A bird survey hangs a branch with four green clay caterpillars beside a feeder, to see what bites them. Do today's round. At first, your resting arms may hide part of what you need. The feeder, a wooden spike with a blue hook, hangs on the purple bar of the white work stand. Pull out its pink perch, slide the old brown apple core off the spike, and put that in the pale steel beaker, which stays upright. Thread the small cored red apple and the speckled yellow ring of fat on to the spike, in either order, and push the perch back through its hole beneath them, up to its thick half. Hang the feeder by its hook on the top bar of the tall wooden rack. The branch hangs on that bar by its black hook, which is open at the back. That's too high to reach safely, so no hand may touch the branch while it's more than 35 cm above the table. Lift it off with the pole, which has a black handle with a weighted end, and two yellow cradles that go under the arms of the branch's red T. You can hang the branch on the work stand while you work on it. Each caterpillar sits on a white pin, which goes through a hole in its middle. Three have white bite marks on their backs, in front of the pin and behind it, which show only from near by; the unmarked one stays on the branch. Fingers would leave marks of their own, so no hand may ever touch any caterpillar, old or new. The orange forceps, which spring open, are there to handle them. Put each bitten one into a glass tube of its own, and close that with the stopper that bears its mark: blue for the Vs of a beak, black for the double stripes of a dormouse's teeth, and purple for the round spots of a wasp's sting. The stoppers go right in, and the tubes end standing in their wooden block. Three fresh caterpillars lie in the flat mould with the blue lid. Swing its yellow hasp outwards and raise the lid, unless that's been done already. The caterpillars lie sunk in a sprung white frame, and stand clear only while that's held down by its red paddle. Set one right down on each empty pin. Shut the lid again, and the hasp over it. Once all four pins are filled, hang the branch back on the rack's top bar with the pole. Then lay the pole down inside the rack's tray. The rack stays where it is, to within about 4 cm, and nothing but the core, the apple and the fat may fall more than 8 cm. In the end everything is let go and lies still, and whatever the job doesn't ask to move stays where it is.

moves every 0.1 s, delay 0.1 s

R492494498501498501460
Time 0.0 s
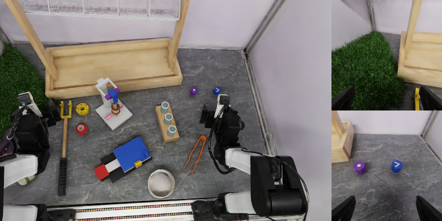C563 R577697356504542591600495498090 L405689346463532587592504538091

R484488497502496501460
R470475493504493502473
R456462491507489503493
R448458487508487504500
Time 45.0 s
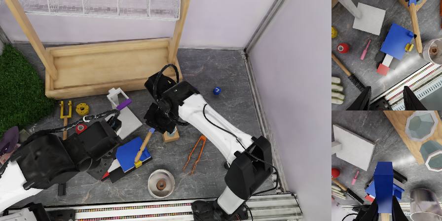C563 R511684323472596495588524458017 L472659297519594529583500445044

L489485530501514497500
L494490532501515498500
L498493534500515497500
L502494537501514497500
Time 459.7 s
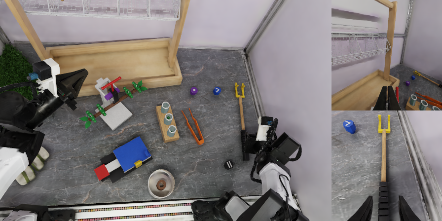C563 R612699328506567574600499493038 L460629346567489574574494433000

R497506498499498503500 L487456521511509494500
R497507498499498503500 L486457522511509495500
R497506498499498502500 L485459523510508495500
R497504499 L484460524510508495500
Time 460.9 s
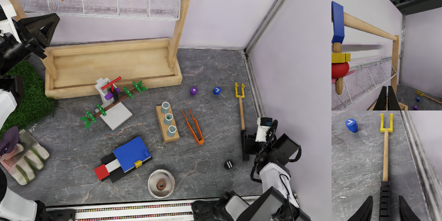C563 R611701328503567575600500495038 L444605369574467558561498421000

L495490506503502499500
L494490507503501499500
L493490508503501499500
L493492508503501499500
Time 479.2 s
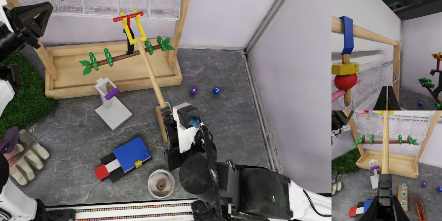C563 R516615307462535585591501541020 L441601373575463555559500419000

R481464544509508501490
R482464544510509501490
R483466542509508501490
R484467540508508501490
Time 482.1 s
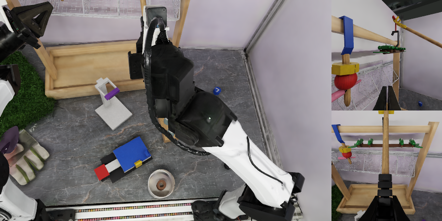C563 R502592345479517596598500521020 L441601373575463555559500419000

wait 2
R500499504
R499499509500501501490
R498499513
R496502515
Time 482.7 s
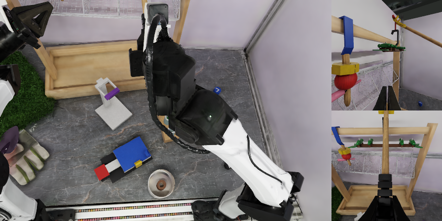C563 R503591347480516597598501520020 L441601373575463555559500419000

R495504515
R494504515499500500490
R495503515
R496503515
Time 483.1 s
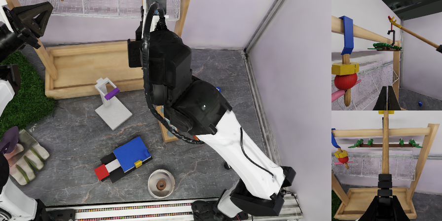C563 R502591352481515597598502519020 L441601373575463555559500419000

R496504514
R496504512
R495505510
R496506509
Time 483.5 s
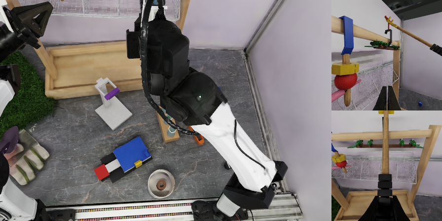C563 R501590357481514597598504518020 L441601373575463555559500419000

R497507506498500498490
R498508503498500497490
R498509500499500498490
R498510500499500500490
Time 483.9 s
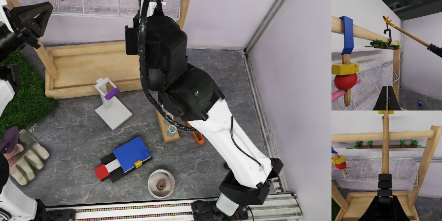C563 R500590359481514597598504519020 L441601373575463555559500419000

R498514500
R500514498
R503509495
R507504492
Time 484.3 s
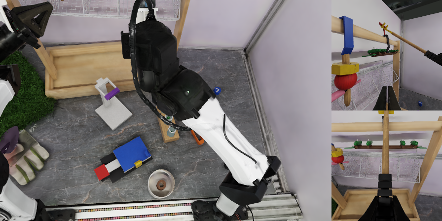C563 R498597361481517597598501519020 L441601373575463555559500419000

R508499490503500503490
R507502489502500503490
R505505490
R504508491
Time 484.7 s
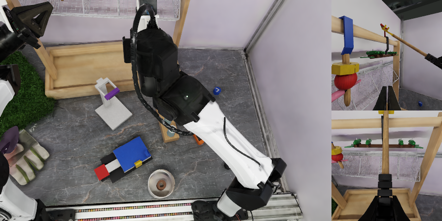C563 R499599360481515597598503519020 L441601373575463555559500419000

R504509492
R505509493499500499490
R505509493
R506509492
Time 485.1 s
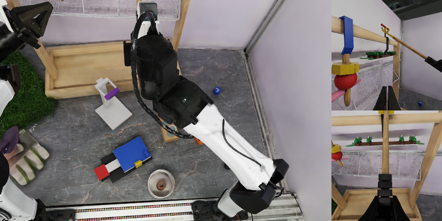C563 R499602360481514597598503519020 L441601373575463555559500419000

R505510491498500499490
R505508492
R505505492
R505503493
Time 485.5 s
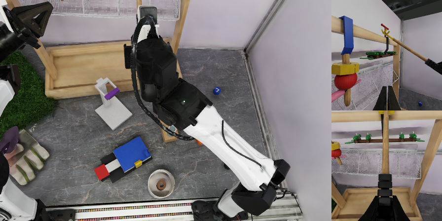C563 R499604360481514597598503519020 L441601373575463555559500419000

R505503492
R505503492
R505503492
R505502493
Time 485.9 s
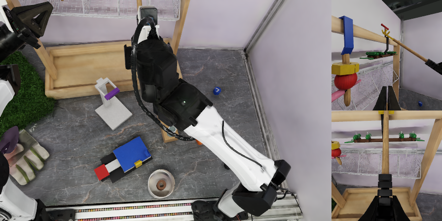C563 R499604359481515597598503519020 L441601373575463555559500419000

R503502495
R501504497
R499506499
R499507500
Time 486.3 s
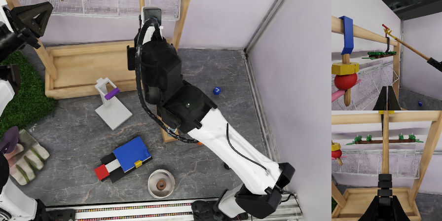C563 R501603358481514597598503519020 L441601373575463555559500419000

R499505500
R499504500
R499502500
hold
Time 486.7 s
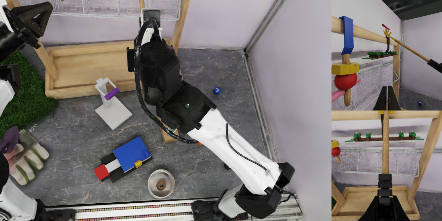C563 R501604358482516597598503518020 L441601373575463555559500419000

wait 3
R500500495 L497503495498498501540
R500499488500499499490 L493507490497495502540
R502499481 L485514480493489505540
R504497477500498498490 L478512470493485507540
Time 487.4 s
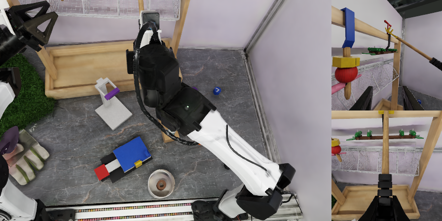C563 R500605356481516597598502519020 L441605372574466558560496420043

R506495483 L482502473497487506540
R508495480 L481503475497486507524
R509498475 L479515477493484507508
R507501477 L480521482491485506500
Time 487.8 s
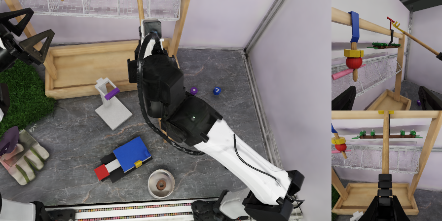C563 R501605349479517596598501521020 L436607363568474569570496429089

R508506477501498498490 L478519479491484507500
R512511478502496496490 L477518476491484508500
R510511483502496495490 L480520480492486507500
R511511487504492493490 L479521477491485508500
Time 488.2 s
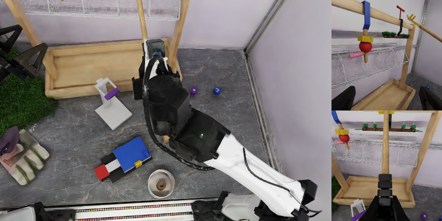C563 R505611340477520595597496524020 L429613354556486581582494442090

R511514491505488491490 L478524475490484508500
R509515494505489491490 L480523479490486507500
R507514497506487489490 L479522476490486507500
R505513499507485489490 L478525475489485508500
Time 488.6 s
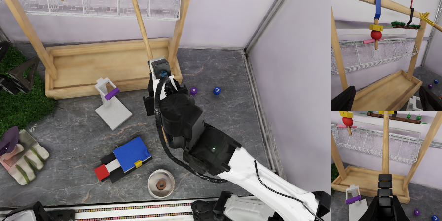C563 R509618336471521593594487532020 L424617347546495588588495453090

R504512500506486490490 L480525478490487507500
R502513503506484489490 L480524475490486507500
R499514507507481488490 L478526473489485508500
R498510507507484491490 L482523478491488506500
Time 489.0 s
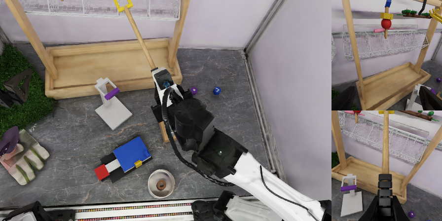C563 R513625336462523590587475543020 L418622340533507594594496467090

R495513513507483489490 L486519481493490506500
R492512517508480488490 L489518485493492505500
R492517526508478485490 L491515489495494504500
R491523532508477483490 L494508493497497503500
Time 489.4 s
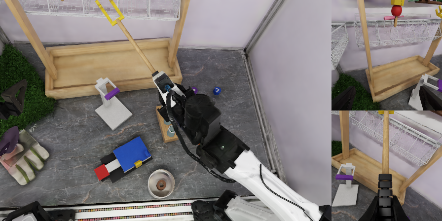C563 R516633342453526584575462553020 L413627333521516596598498479090

R486518523506480487490 L498504496
R485520522506479487490 L499502498
R487518523508478486490 L499500498
R489512521507482489490 L499499498
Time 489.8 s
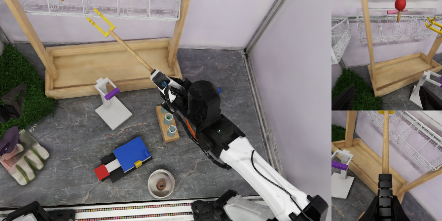C563 R514642349444533576559451564020 L413629333520519596598498480090

R492515526507482488490 L500498498
R490511527509480488490 L501499499
R490503523509482491490 L502498499
R492507527509483490490 L501498499
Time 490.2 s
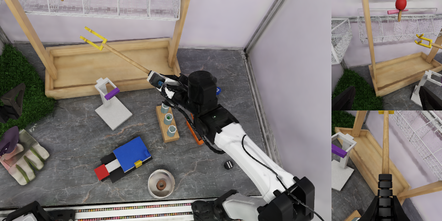C563 R514651356439539569544444570020 L412629333520519596598499480090

R490510528508482490490 L501498500
R491511531508483490490 L501498500
R492518533506485490490
R490522533505486491490
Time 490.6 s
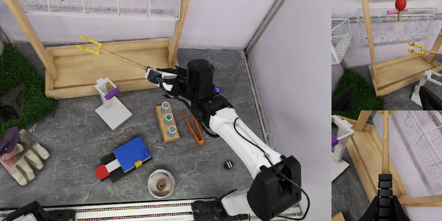C563 R512656365435542564529437572020 L412629332520519596598500480090

R488523535504486492490
R492516525503489495490
R492517526502491496490
R491517528502492497490
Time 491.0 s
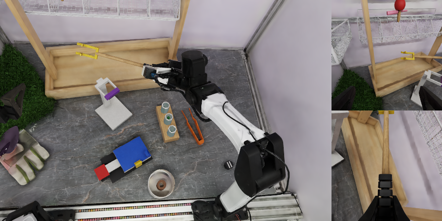C563 R509664374433546558517433572020 L413629332520518596598500479090

R488520537503492498490
R493519528501494498490
R493521528501494498490
R492518531502494499490
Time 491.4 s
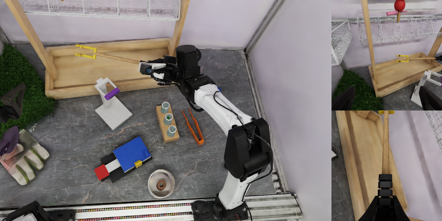C563 R506669383433548556512432572020 L413628332520518596598500479090

R489519538503494499490
R493519528501495500490
R494523527500495499490
R493523530500495499490
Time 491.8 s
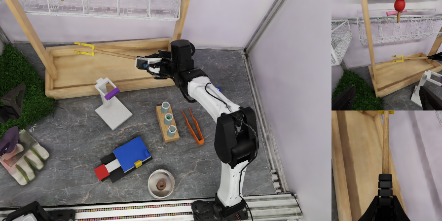C563 R502675392432548555509431572020 L413628332520518596598500479090

R490523538501495499490
R494522527500495499490
R495527524498495498490
R495529526498495498490
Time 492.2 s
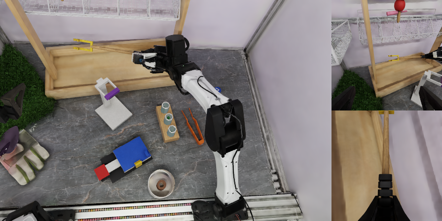C563 R499680402432548555507429570020 L413628332520518596598500479090

R492530535499494499490
R496528524498495499490
R498534519496495498490
R498537518496495498490
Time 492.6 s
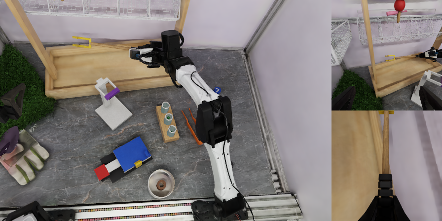C563 R496686411432548555505428570020 L413628332520518596598500479090

R497535518499495499490
R500540511499496500490
R503544502496496500490
R503539501497497500490
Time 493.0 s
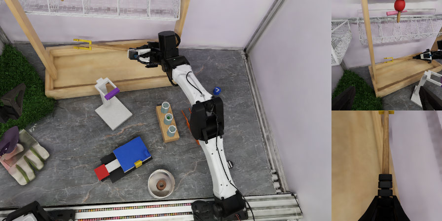C563 R494693416431549554503428569020 L413628332520518596598500479090

R504535501499497501490
R504529501499497501490
R504527501499497501490
R503523502500497501490
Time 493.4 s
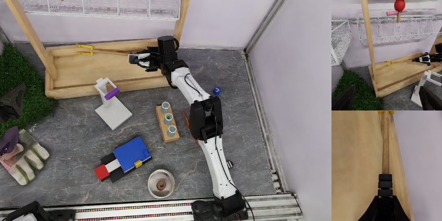C563 R494699416432550553503429570020 L413628332520518596598500479090

R503523502500497501490
R504525501499497501490
R504528500498497501490
R504529499498497500490
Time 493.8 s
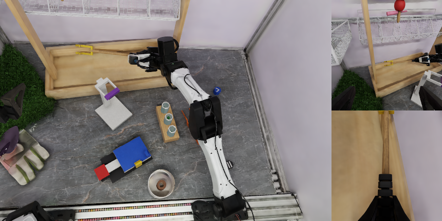C563 R494699416431549554503428569020 L413628332520518596598500479090

R504530499498497500490
R504527500498497501490
R504524500498497501490
R504521500498497501490
